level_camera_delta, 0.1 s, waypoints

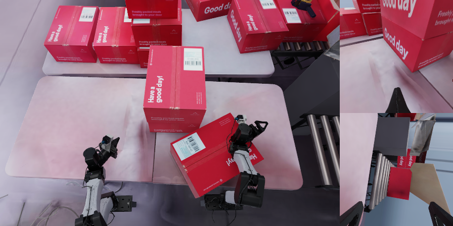R 507 1032 392, 87 19 45, 16 -98 11, 94. L -278 1056 332, 47 28 84, 88 -1 -48, 0. Camera 1248, 1 91 42, 100 -1 0

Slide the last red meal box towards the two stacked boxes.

R472506499497494502500 L500500500500500501500
